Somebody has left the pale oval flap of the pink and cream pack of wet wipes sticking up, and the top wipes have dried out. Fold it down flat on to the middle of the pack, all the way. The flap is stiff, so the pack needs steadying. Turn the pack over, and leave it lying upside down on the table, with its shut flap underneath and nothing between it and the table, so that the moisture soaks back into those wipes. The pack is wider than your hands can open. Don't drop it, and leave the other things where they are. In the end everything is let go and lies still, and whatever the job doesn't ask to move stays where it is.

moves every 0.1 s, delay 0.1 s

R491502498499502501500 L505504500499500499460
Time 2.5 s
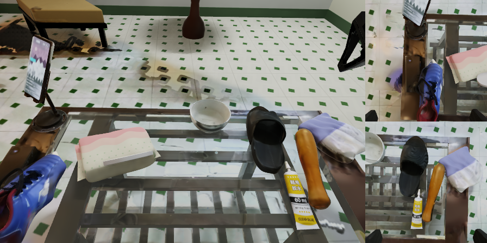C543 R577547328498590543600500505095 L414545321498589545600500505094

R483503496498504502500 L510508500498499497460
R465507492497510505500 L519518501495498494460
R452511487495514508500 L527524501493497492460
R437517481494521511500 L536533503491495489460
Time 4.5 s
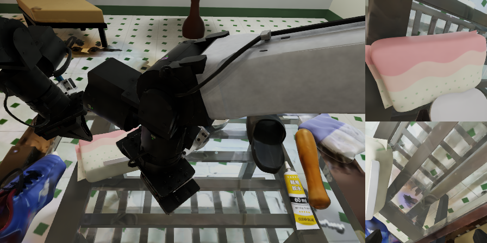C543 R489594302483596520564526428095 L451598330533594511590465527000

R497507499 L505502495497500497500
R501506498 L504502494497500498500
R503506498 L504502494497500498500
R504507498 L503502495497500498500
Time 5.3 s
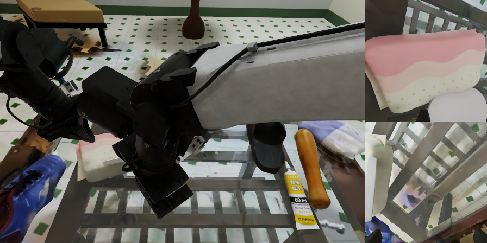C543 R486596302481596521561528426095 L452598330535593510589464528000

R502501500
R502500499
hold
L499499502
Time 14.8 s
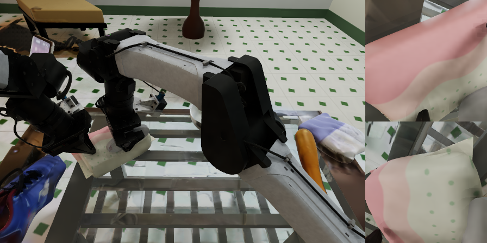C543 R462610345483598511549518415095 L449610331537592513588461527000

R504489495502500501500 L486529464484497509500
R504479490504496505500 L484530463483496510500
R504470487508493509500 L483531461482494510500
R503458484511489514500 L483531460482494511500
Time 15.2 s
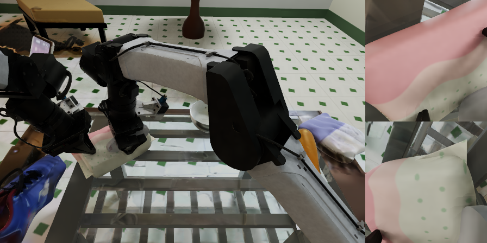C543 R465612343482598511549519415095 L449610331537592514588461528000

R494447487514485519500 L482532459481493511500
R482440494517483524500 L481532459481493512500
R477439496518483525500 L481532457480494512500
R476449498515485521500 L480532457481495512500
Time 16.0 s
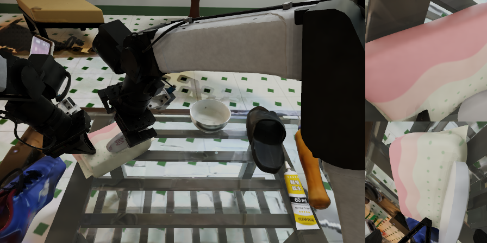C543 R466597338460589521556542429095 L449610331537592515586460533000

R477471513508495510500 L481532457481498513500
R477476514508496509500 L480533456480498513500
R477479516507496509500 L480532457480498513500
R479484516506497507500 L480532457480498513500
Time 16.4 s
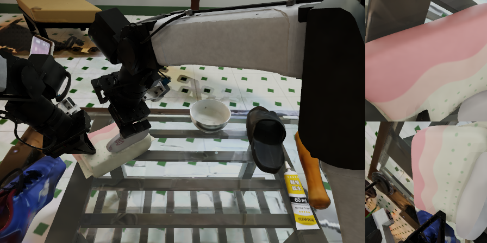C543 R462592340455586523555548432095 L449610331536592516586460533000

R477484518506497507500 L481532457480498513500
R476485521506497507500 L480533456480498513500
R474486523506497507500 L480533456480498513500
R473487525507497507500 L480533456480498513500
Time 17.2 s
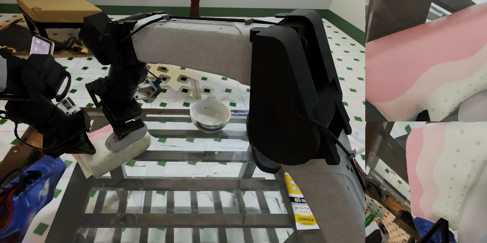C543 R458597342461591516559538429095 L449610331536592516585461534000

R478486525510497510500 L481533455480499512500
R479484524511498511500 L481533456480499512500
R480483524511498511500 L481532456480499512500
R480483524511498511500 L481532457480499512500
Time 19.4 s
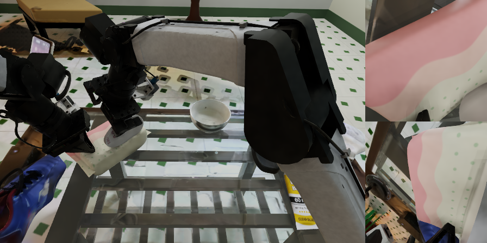C543 R456597345457588519560543433095 L449610332535592517586461534000

R488509531508501504500 L483532453479499511500
R490516529508501504500 L484532453479499510500
R492520526508501503500 L484532453479499510500
R494521523507501503500 L484532452478499510500
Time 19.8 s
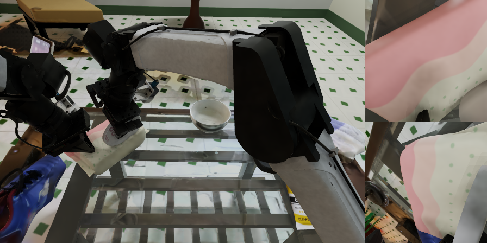C543 R456601347459589518560542432095 L448610332534592517586462534000

R495526521506500501500 L484532452478499510500
R497528519506500501500 L484532452478499510500
R498529517506501501500 L484532452478499510500
R498525516507501501500 L485532451478499510500
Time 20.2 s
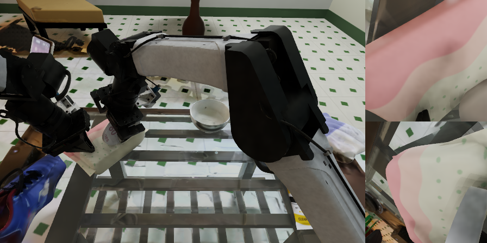C543 R457606348460590517560540431095 L448610332534592518586462534000

R498525515507501501500 L484532451478499510500
R499524515506501500500 L485533451478499510500
R498522516507501500500 L485532452478499510500
R494510517508501502500 L484532452478499510500
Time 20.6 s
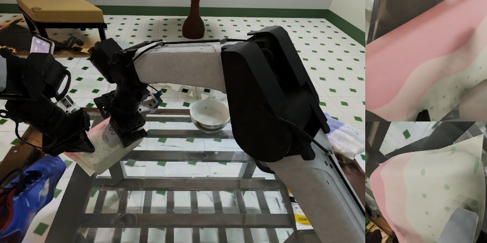C543 R458611348462591517561539431095 L448610332534592518586462534000

R493503515507500503500 L485532452478499510500
R493502514507500503500 L485532451478499510500
R494502514507500503500 L485532451478499510500
R494503514507500503500 L485532451478499510500
R494503514507500503500 L485532452478499510500
R498500508505500502500 L485532452478499510500
R502498502503500501500 L485532452478499510500
R505496498501500501500 L485532451478499510500
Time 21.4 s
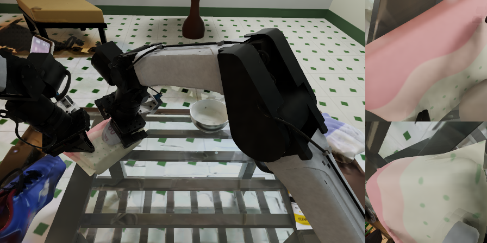C543 R458612349462591518561540431095 L448610332534592518586462534000

R508495494499500500500 L485532451478499510500
R510484491501498499500 L485532451478499510500
R512473489503497499500 L485532452478499510500
R514460487506495500486 L485532452478499510500
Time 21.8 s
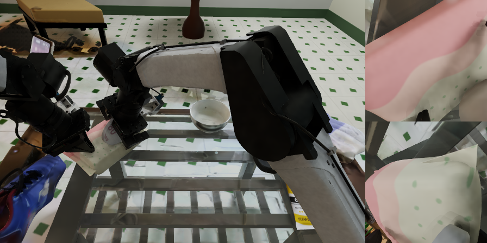C543 R460613348462591518561539431095 L448610332534592518586462534000

R513446487509493501486 L485532452478499510500
R511438489510492502468 L485532451478499510500
R510438490511492502475 L485532451478499510500
R510451490509493501460 L485532451478500510500
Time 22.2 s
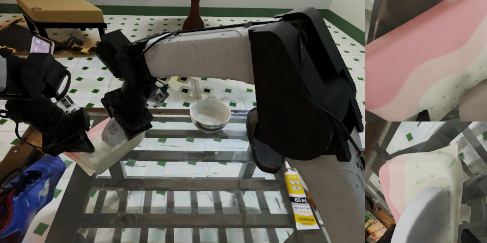C543 R463602346461589522564543436064 L448610332534592518586462534000

R511463488506494499471 L485532452478500510500
R509474489504495499465 L485532452478499510500
R507479490503496499479 L485533451478499510500
R506481491503497500490 L485533451478499510500
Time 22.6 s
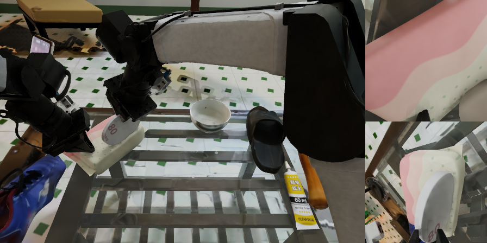C543 R465595345460588525566547441015 L448610332534592518586462534000

R504481492503497500500 L485532451478499510500
R503481493503497501500 L485532452478499510500
R502480494503498501500 L485532452478499510500
R502481493502498501500 L485532452478499510500
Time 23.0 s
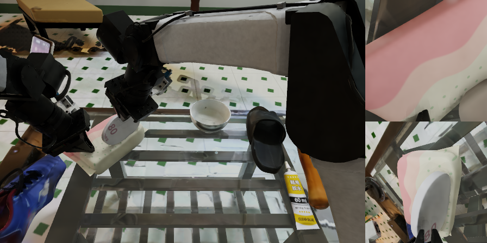C543 R466595345461589525567546442009 L448610332534592518586462534000

R502480494502498501500 L485532451478500510500
R501482494502498501500 L485532451478500510500
R500488495 L485532451478499510500
R499496497 L485533451478499510500
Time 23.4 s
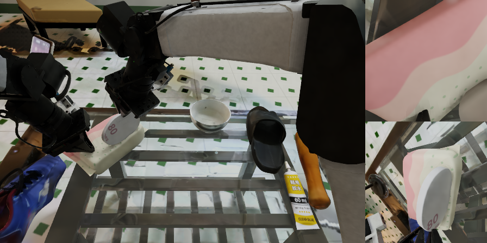C543 R467590344459588526567548443009 L448610332534592518586462534000

R499503498 L484532451478499510500
R500505499 L484532452478499510500
R500504500 L485532452478500510500
R500504501 L485532452478500510500
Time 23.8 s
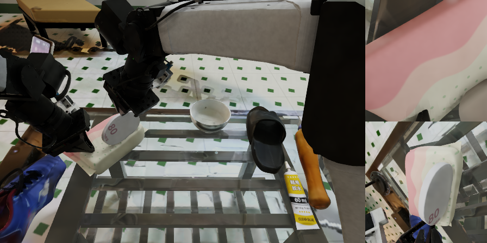C543 R467589343459587526568548444009 L448610332534592518586462534000

R500504501 L485532451478499510500
R500504501 L485533450478499510500
R500504500 L484533451478499510500
R500504500 L485532452478500510500
R500504500 L485532452478500510500
R500503501 L485532452478499510500
R500503501 L485533451478499510500
R500503501 L485533450478500510500
R500503501 L485533451478499510500
R500503501 L485532452478499510500
R500503501 L485532452478500510500
R500502501 L485532452478500510500
R500502501 L485532451478499510500
R499501500 L485533450478499510500
R499500500 L485533451478500510500
R500499500 L485532452478500510500
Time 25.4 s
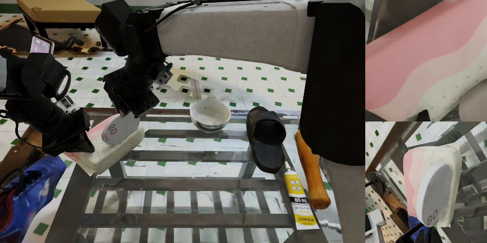C543 R467590343460588525568547444009 L448610332534592518586462534000

R500499501 L485532452478500510500
R498502504 L485532451478500510500
R496505506 L485533450478499510500
R494507508 L485533451478499510500
R492505509 L485532452478500510500
R491500509502500503500 L485532452478500510500
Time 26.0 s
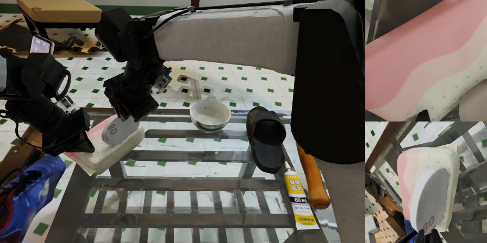C543 R466594343461589524569545443009 L448610332534592518586462534000

R491496509503500503500 L485532452478500510500
R492497508502500503500 L484533450478499510500
R494502507 L485533450478500510500
R496506506500500500500 L485532451478500510500
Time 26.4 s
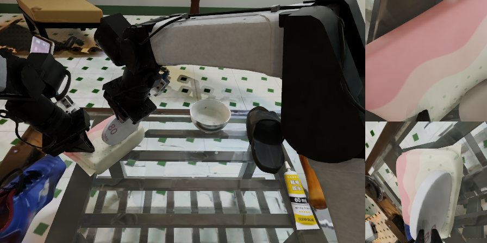C543 R465596345461589524569545443009 L448610332534592518586462534000

R496508505 L485532452478500510500
R495512506499500499500 L485532452478500510500
R495513507499500499500 L485533451478500510500
R493512508499500498500 L485533450478499510500
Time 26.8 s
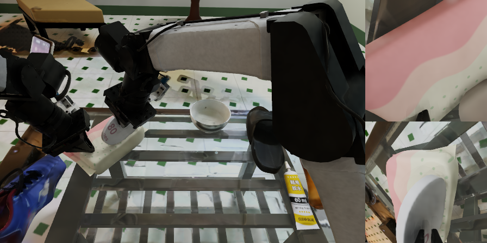C543 R465601344464591522570542442009 L448610332534592518586462534000

R491509510500500499500 L485533451478500510500
R489506512500501500500 L485532452478500510500
R487507513501501500500 L485532452478500510500
R486509514501500500500 L485532451478500510500
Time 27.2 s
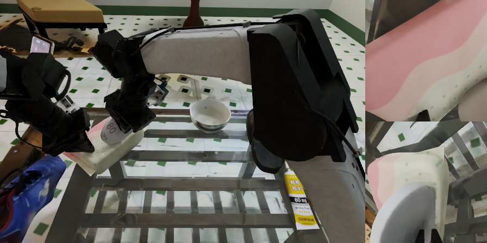C543 R466605344469593517572535440009 L448610332534592518586462534000

R485511514501500501500 L485533450478500510500
R485508514 L485533450478500509500
R485505514503500503500 L486532451478500509500
R484500514504501505500 L486532451478500509500
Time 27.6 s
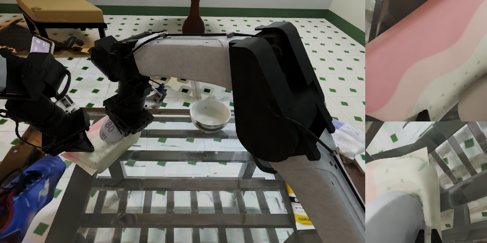C543 R465609345474595514574529439009 L448610333533593518586462534000

R484497514505501506500 L486532451478500509500
R484497514505501506500 L486532451478500509500
R484497514505501506500 L486532451478500509500
R484496514505501506500 L486532451478500509500
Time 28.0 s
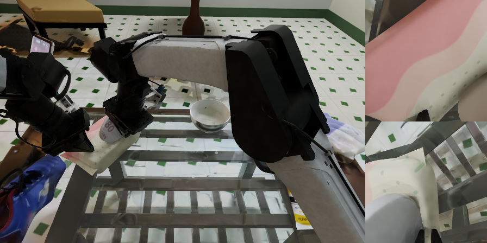C543 R465609345474596513574528439009 L448610333533593518586462534000

R484497514506501507500 L486532451478500509500
R484496514506501507500 L486532451478500509500
R484497514506501507500 L486532451478500509500
R492497508504500505500 L487529455480500508500
R500497502503500503500 L488526458481500507500
R505497498501500502500 L491517469486500506500
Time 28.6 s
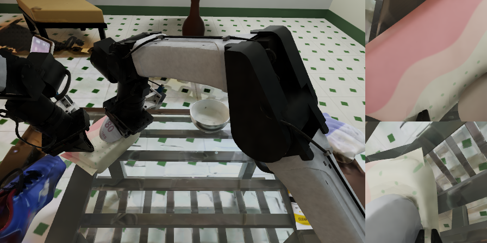C543 R466610344475596513574527439009 L448610333533593518586462534000

R510492494501500501500 L494510479491500504500
R509492494501499501500 L497503488495500502500
R507490494503499503500 L500495497499500500500
R502484498507498507500 L499487499500504501500
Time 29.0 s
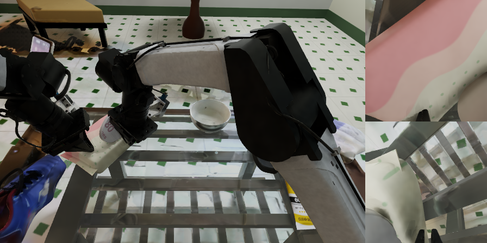C543 R469615342477597511575525439009 L448610333533593518586463535000

R498479500510497510500 L498479502502508502500
R494477501511496511500 L490477514506516503500
R491479503512495512500 L484478527510523503500
R489482502512495512500 L478485539513529504500
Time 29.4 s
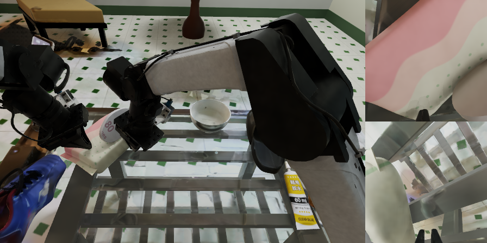C543 R471617339473595514576530442009 L446606334532594515590465527000

R489484500512495512500 L476493544514533504500
R486482501511495512500 L481498544514536503500
R484480501511495512500 L484500545515537502500
R483478503510496510500 L490504537514535502500
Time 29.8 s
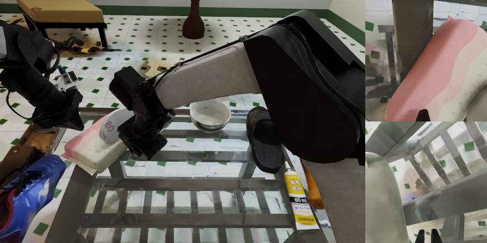C543 R472620338468593518576537446009 L439606346531594516595468503000

R485478502508497509500 L495508530514532501500
R484477505506498507500 L501512518511523500500
R484477507505498506500 L506513512508515498500
R482477509504499505500 L511508507507508497500
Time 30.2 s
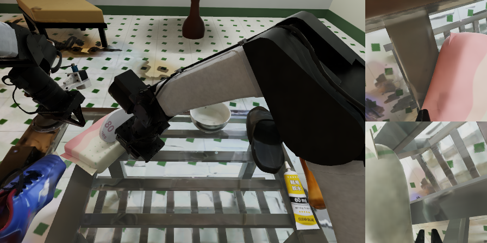C543 R469620338463590522575543450009 L435612355532594514592473471000

R478477511504499505500 L516505502506505497500
R478481511503499503500 L521502496505503497500
R483490508 L525495496505503497500
R490496503 L519489501506502497500
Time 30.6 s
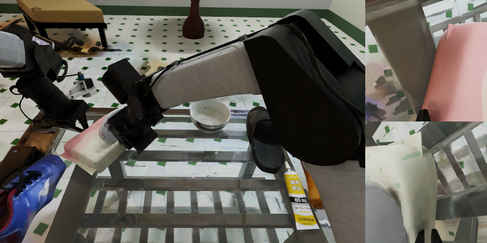C543 R464615341460588525574548452009 L437617354532594513591474467000

R490493503 L516485500505501496500
R489490503502499503500 L516485500504501495500
R489489503502499503500 L515485500504501495500
R488489503502499504500 L515485500503502495500
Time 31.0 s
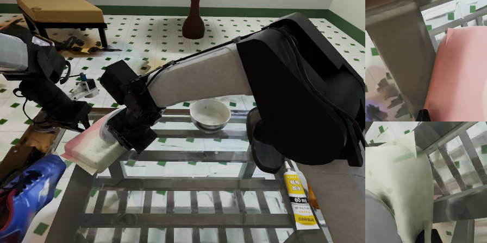C543 R465616341462589524575545451009 L438617354531594515591476467000

R489489503502499504500 L514485500503502495500
R489489503502499504500 L514486499503502495500
R488490503502499504500 L512488499502501495500
R488490503503499504500 L510493497500501495500
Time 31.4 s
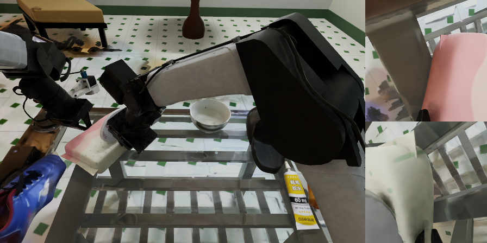C543 R465616341463590523575544451009 L439615355531593518591477465000

R489490503503499505500 L508499496498501496500
R490490504503499505500 L506501496498501496500
R490491504503499505500 L505502496498501497500
R490491504502499505500 L505502496498501497500
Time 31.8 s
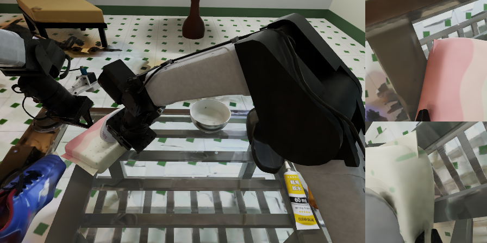C543 R465616341464590524576543451009 L440613355532593520590476465000

R491491504502499505500 L504502496498501498500
R491491504502499505500 L504502496
R491491504502499505500 L504502496
R496491504502499505500 L508502496
R500491505502498505500 L512502496498500498500
R511491504502497505500 L522502495498498498500
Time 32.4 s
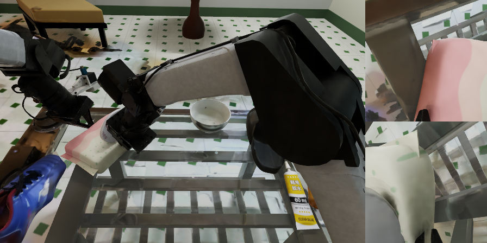C543 R465616341464590524576543451009 L440613355533592520590475465000

R522492504502496505500 L532502494498498498500
R536491500502495504500 L544503490498497499500
R543490498502494503500 L550503485497497499500
R544490495503494503500 L550504480497495500500
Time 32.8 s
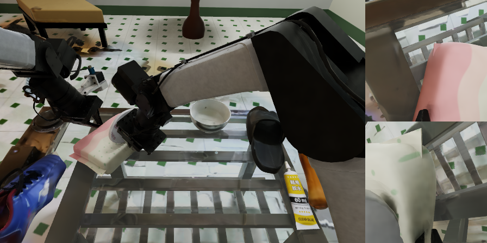C543 R472617340462590521577544453009 L448613355534592522591474467000

R542489494504493504500 L547504477497494500500
R539488491504493505500 L545504475497493500500
R538488490504493506500 L544505474497493500500
R537487489505493506500 L542505473497492500500
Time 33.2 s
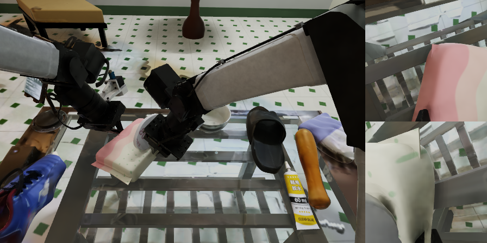C543 R487617335462591518579542456009 L463612349533592523592474471000

R536487487505493506500 L541505473498492500500
R535487486505493506500 L540505472498492500500
R534487485505492506500 L540505472499492501500
R530487485505493506500 L537505474499493501500
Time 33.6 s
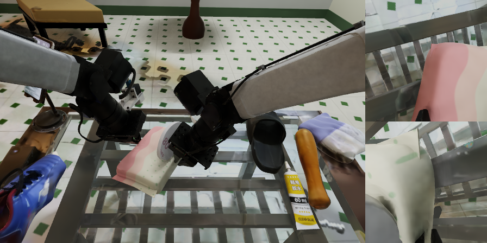C543 R501617329461591515582542460009 L476612340532592523594473477000

R526487485505493507500 L534505476500493500500
R520487488504494507500 L529504481500494500500
R515487490504494507500 L525505484501495500500
R509488493503495507500 L519504490501496500500
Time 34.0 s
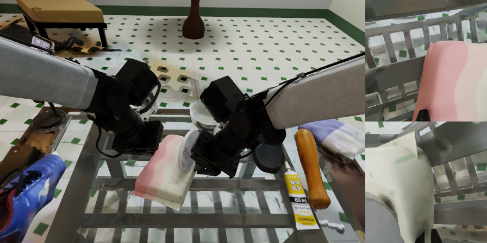C543 R511616323461591515583542464009 L485612333530593523595474482000

R504488493502496507500 L516504493
R508489493501497507500 L507503501
R514489491500497507500 L499502507501501498500
R520484489499497504506 L494497509498502494500
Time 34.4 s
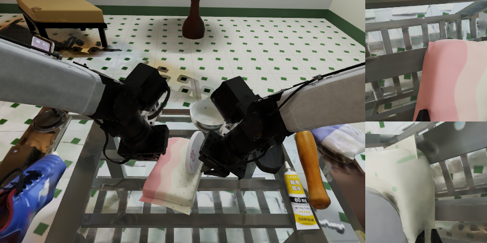C543 R515615322460590516584543467009 L488613330528593524596475486000

R526483486497498500506 L490492511496502491500
R531484481492498493525 L491484513494503488500
R539489475487500486522 L493477517495503488500
R544493471483501482535 L499471521496502487500
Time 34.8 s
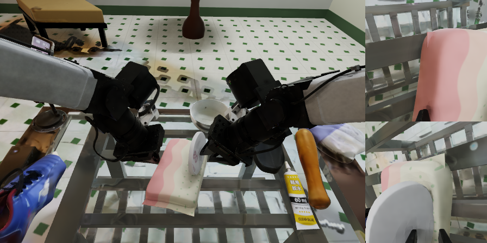C543 R516604327452585523581553475029 L488611326539591510592462488000

R547497467481501479524 L502471521496502487500
R547502465480502478534 L505479518495502488500
R545505464480503478522 L506488515494501489500
R541510463480503479526 L505499514494500491500
